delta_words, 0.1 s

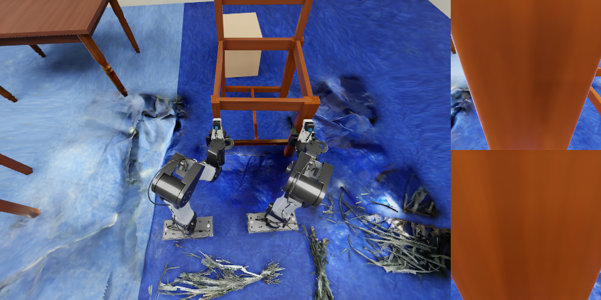R 315 707 511, 6 1 100, 100 -3 -6, 50. L -50 719 525, -2 7 100, 100 0 2, 28. Camera 957, -2 87 49, 100 2 0

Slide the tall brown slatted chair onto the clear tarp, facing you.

R left 43 away 25 tipnear 1 ccw 15 tipleft 2 close 39 L left 43 up 13 near 32 tipaway 3 ccw 15 tipleft 1 close 28
